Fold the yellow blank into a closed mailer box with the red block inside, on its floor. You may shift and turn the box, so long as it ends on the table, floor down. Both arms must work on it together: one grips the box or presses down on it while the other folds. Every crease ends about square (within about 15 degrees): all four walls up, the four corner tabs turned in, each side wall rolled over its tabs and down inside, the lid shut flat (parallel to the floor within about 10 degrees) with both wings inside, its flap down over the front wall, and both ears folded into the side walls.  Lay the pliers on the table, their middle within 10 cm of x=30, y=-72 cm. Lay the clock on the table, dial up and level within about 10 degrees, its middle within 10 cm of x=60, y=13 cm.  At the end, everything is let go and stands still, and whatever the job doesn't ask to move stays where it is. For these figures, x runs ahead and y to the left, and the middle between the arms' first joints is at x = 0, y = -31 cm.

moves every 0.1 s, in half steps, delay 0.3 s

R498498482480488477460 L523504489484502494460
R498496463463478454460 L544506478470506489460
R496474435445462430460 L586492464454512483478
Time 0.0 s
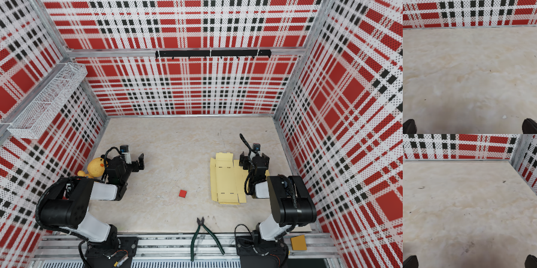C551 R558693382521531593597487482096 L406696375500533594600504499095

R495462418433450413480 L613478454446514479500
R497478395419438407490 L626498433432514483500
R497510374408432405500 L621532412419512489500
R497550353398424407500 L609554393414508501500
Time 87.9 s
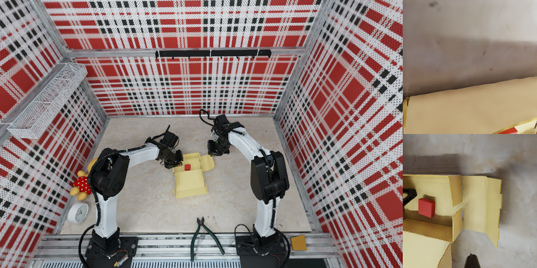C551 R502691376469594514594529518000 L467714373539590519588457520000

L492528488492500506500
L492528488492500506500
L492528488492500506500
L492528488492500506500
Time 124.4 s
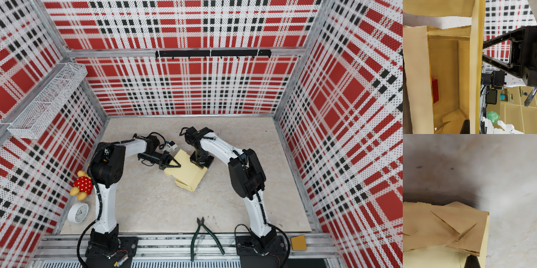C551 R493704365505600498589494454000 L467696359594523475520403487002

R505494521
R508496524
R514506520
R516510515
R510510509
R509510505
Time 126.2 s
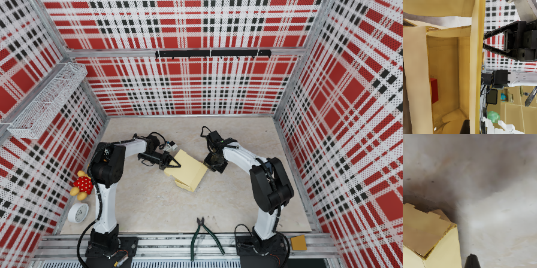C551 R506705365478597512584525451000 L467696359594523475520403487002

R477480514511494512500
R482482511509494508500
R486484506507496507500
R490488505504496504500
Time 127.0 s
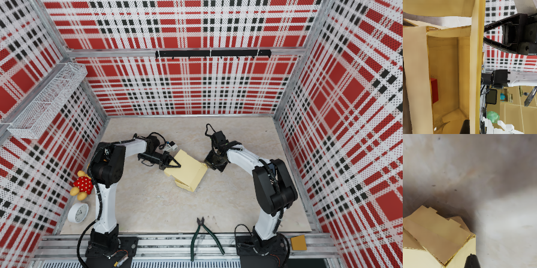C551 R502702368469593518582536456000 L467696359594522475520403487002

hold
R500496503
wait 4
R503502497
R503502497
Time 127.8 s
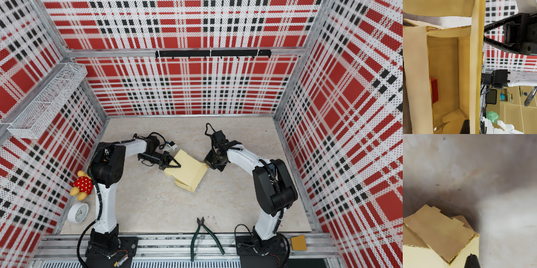C551 R501702369469593519582536457000 L467696359594522475520403487002

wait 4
R506512505465488501500
R510520509429476498500
R489538528412476494500
R481568512404482484500
R479560473430488489500
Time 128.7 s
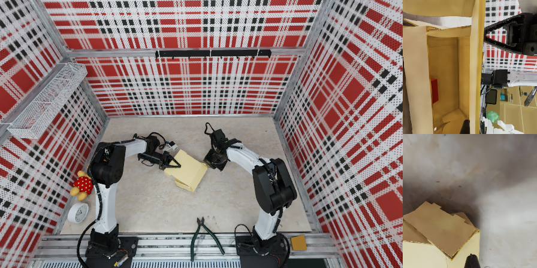C551 R499700376467594506585532457000 L467696359594522475520403487002

R482536454460492494500
R495514437476496497500
R496510453484498499500
R496512462487500499500
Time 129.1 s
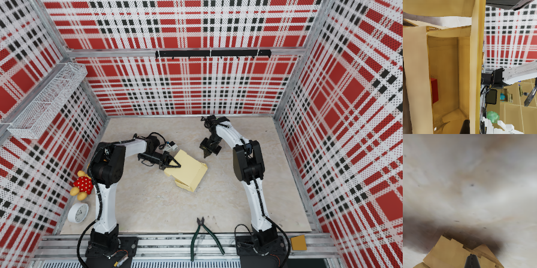C551 R496709381472594481588517456000 L467696359594522475520403487002

R495514469489502501500
R497512473489502501500
R497510479492502500500
R498506485493502502500
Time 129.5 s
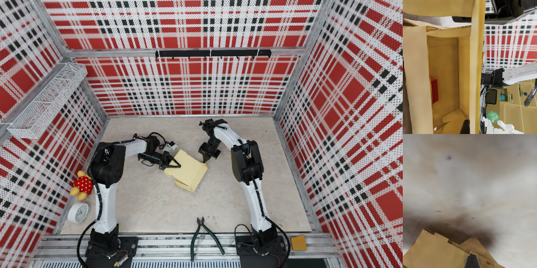C551 R495711376473594477589514456000 L467696359594522475520403487002

R498506485493502502500
R496502486
R497498489496502502500
R498492509503502503500
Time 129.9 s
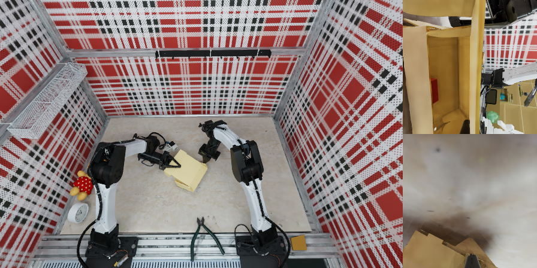C551 R495712375474593475589514456000 L467696359594522475520403487002

R499486531512502505500
R523470528536508511500
R546456520559514512500
R548446492569522510500
R528436501577526510500
R501468501560520505500
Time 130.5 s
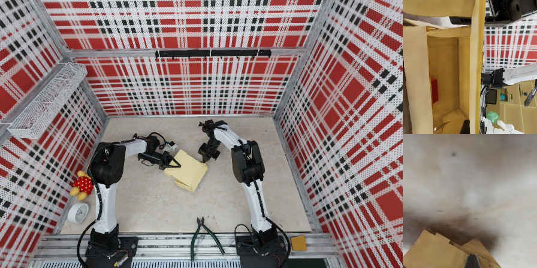C551 R497710373470594483588520457000 L467696359594522475520403487002

R488504489535514499500
R487522499518508498500
R496524507508508497500
R502512518507508498500
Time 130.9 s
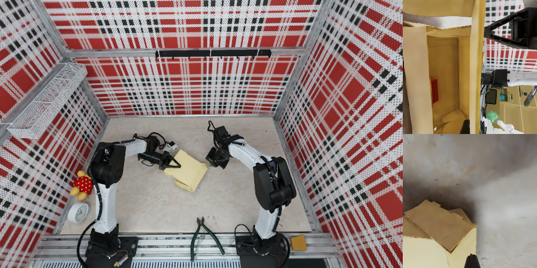C551 R502699367466593514583536458000 L467696359594522475520403487002

R504506520506506500500
R506508514504506498500
R506508511
R505508507
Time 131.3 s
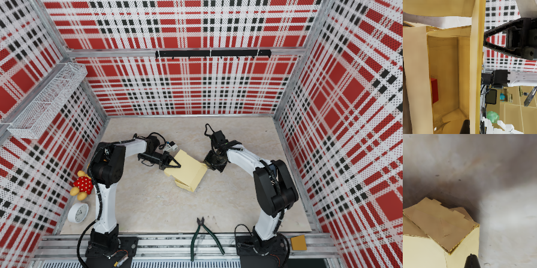C551 R500701367467593516583537458000 L467696359594522475520403487002

R504508504
R503508500
R501506499
R501506499
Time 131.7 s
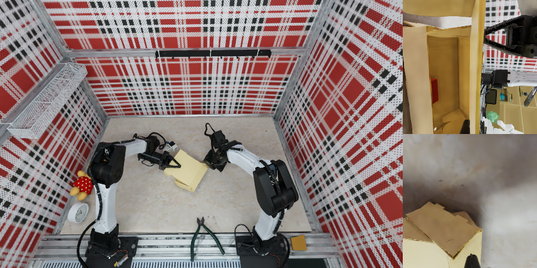C551 R501701368468593519582537457000 L467696359594522475520403487002

R501504499
R501504499
R500504500
R500504500
R501504499
R500504500
R500504500
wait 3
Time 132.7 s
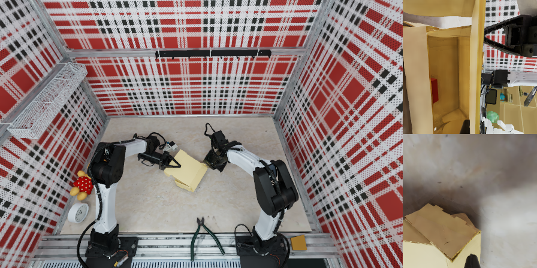C551 R501701368468593519582537457000 L467696359594522475520403487002

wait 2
R506498502501464496500
R512496505504428490500
R512496513508396494500
R508496512509376502500
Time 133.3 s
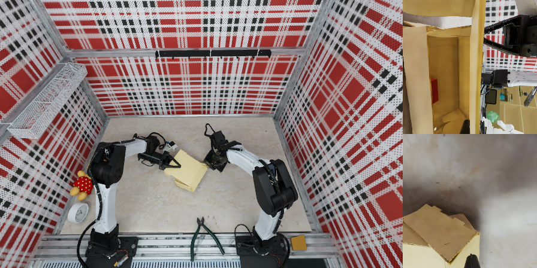C551 R501702368469593518584536459000 L467696359594522475520403487002

R494502500507368519500
R484506488502364534500
R476508479498364544500
R470506476496366553500
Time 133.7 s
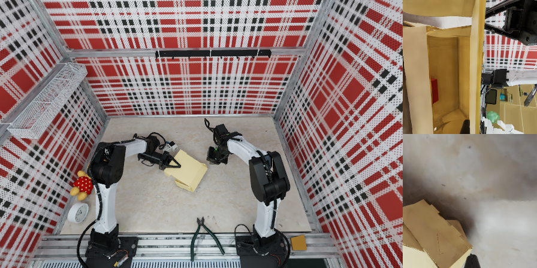C551 R502703373465594506594534505000 L467696359594522475520403487002

R469506481497380551500
R469506483498396547500
R474508469495430533500
R478510459491460522500
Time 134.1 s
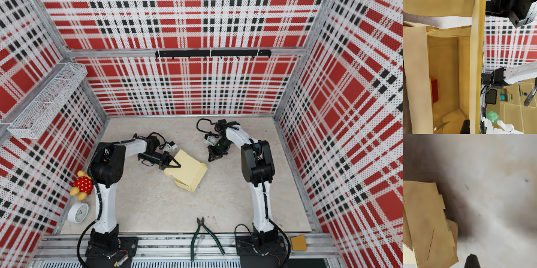C551 R498707374453586481566548557000 L467696359594522475520403487002

R483498453488480513500
R485492465489490512500
R486490471489494509500
R487490472488496508500
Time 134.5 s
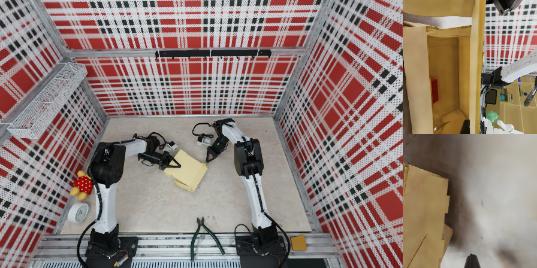C551 R497710373452582470543552573000 L467696359594522475520403487002

R487490472489498506500
R487490472489498506500
R489492477490498505500
R491490486493500505500
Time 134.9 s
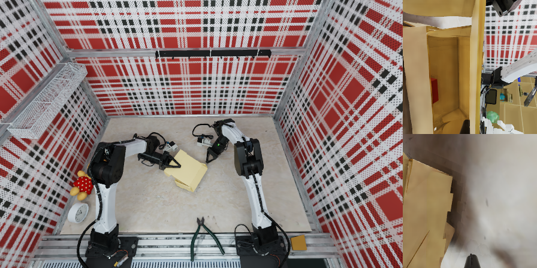C551 R497710372451581469541553574000 L467696359594522475520403487002

R497490495
R500494500
R501496501
R502498504
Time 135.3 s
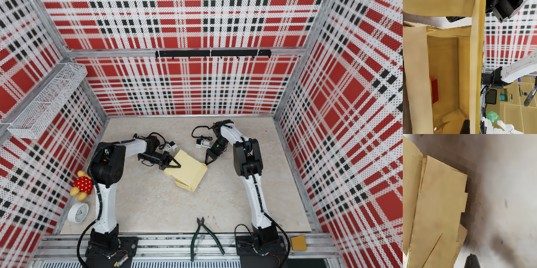C551 R495709369449579464539558571000 L467696359594522475520403487002

R502498504
R502498504
R502498504
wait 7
R496490499506500500500
R490482496507500501500
R490486491507500501500
R488488487507500501500
R488500484503500500500
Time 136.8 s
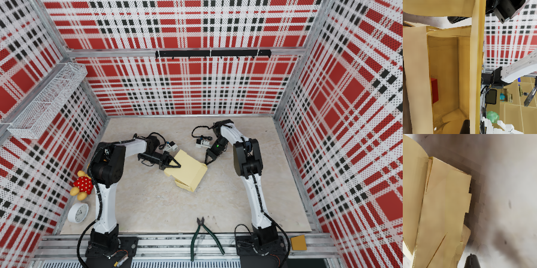C551 R495709368449578465539558571000 L467696359594522475520403487002

R491510484499500499500
R492510491
R497506495
R496502496
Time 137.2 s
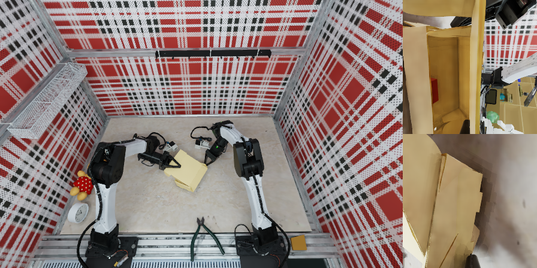C551 R494708366449579464539558572000 L467696359594522475520403487002

R496502496
R496502496
R496502496
R496502496
R497498497
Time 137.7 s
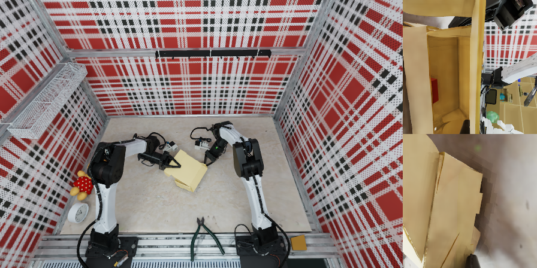C551 R494709366449579464539558572000 L467696359594522475520403487002

R499494499
R499494499
R499494499
R499494499
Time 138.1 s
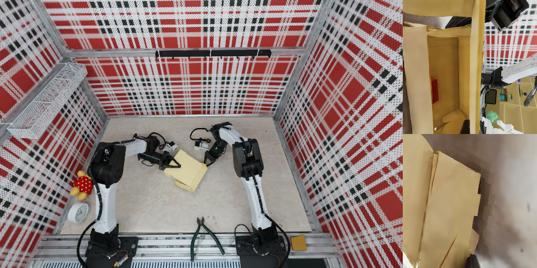C551 R493710365449579464540558571000 L467696359594522475520403488002

R500494500
R499494499
R500496497
R500496497
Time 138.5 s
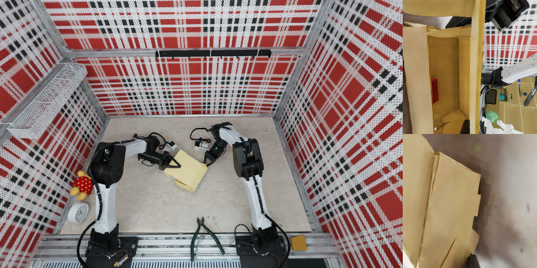C551 R493709366449579465540557572000 L467696359594522475520403488002

R500496497
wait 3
R503494505
R508492512
R506484514
R506488511501500501500
R506500502
R504508498
R503514497
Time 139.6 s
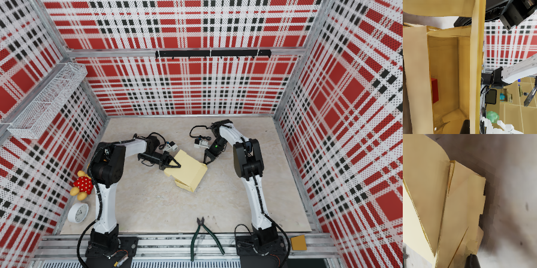C551 R493705367449579466539557573000 L467696359594522475520403487002

R501518496500500500500
R501520501
R501520501
R500516503
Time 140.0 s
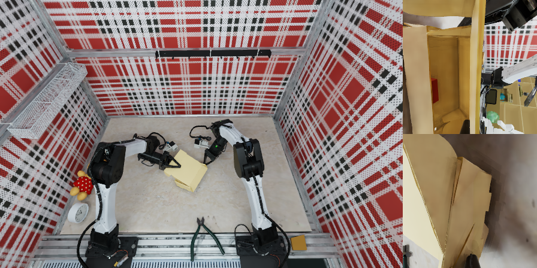C551 R493705365449579465539557572000 L467696359594522475520403487002

R500514503
R508508524500506497500
R515506543504510496500
R532498555512542481500
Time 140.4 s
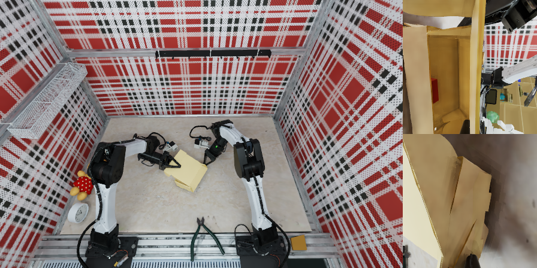C551 R493705365449579466539557573000 L467696359594522475520403487002

R546506554516574466500
R557504535510608458500
R553484542515630459500
R538480545512644468500
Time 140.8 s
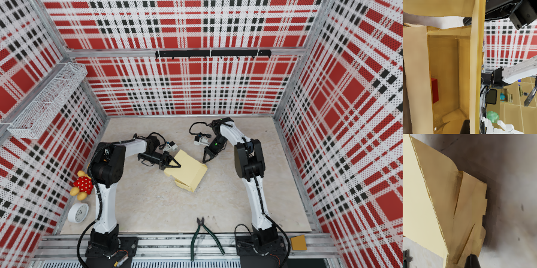C551 R494704367450582472551554567000 L467696359594522475520403487002

R529488539506652476500
R510500531495652488500
R496502523490650496500
R490512523492618500500
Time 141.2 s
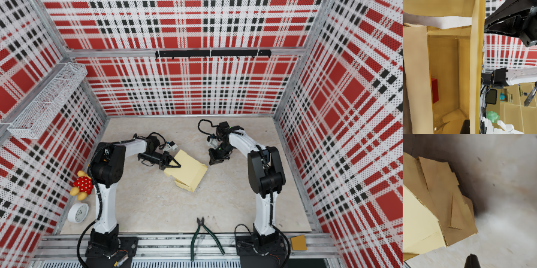C551 R501699366459591500589540523000 L467696359594522475520403487002

R489520522494588500500
R498522533500556500500
R504520538504536498500
R508512542510522498500
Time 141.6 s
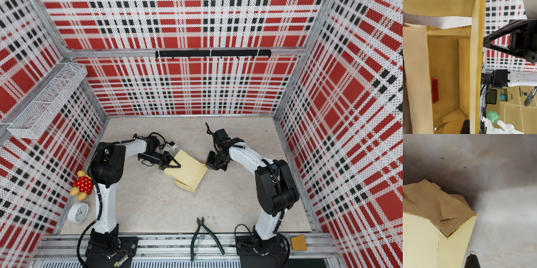C551 R500699363465593511588537469000 L467696359594522475520403487002

R508510542513516498500
R509510541512512495500
R509510538512510495500
R508508534511506497500
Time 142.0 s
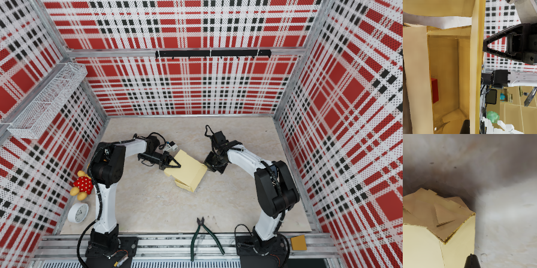C551 R500701363466593512583536458000 L467696359594522475520403487002

R504508525508504497500
R502510515
R502512507
R501512501
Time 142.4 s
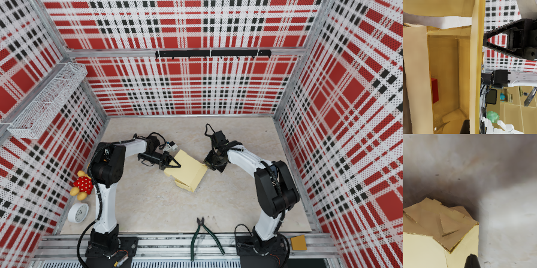C551 R501700367467593518582537457000 L467696359594522475520403487002

R501508499
R500502497
R500500497
hold
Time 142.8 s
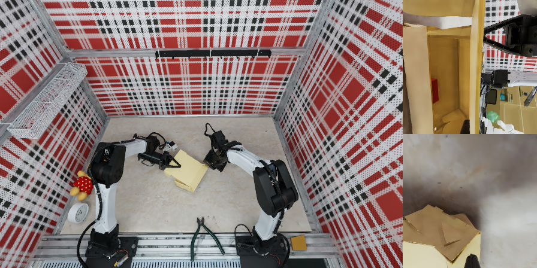C551 R501702368468593519582537457000 L467696359594522475520403487002

R509500490503512473500
R519498479507524444500
R503492479512524420500
R484482485519518407500
R479484503518512420500
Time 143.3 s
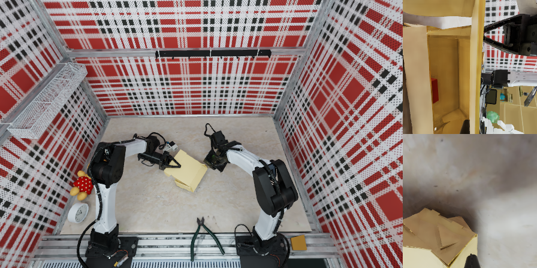C551 R502703367478595520584529454000 L467696359594522475520403487002

R486492506514510433500
R512496508509508457500
R523498510503506476500
R524496516502504489500
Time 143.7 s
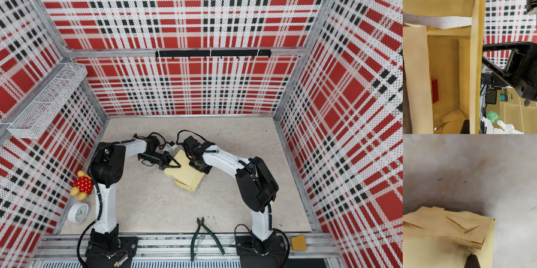C551 R492703366513595529589501455000 L467696359594522475520403487002

R522494520502502491500
R523494523501502493500
R522492520501502493500
R516492515501500493500
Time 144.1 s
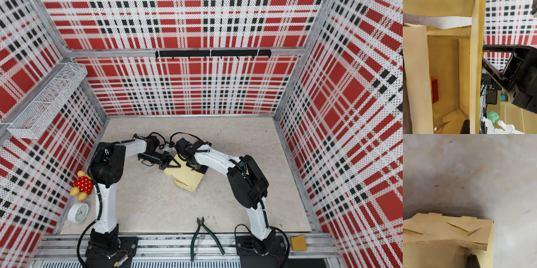C551 R493703368520593530588496453000 L467696359594523475520403487002

R515494508501500493500
R510486506501500496500
R507478507504500498500
R494478500505496510500
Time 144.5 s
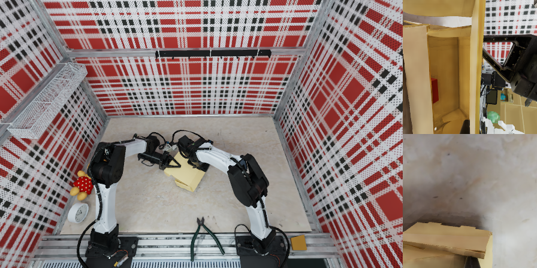C551 R495703370521593530588496452000 L467696359594523475520403487002

R481480491504492520500
R493476483497484551500
R504468480492478581500
R532482491483482589500
R537494509479484583500
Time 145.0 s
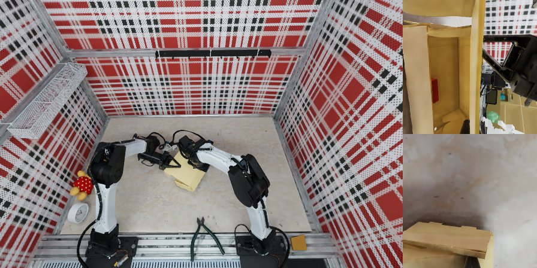C551 R496703368510595529589505454000 L467696359594522475520403487002

R504494514488484562500
R477492501495480539500
R461482492501480523500
R464482492502484515500
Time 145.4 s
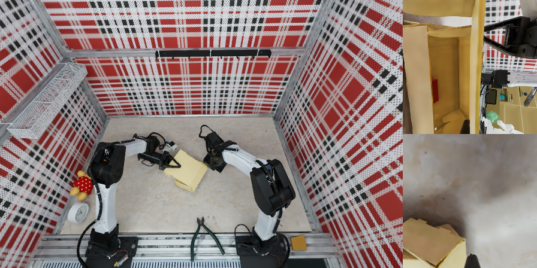C551 R508704370480596520582527449000 L467696359594522475520403487002

R478486494502490510500
R483488495505492507500
R487488497503494505500
R491490498
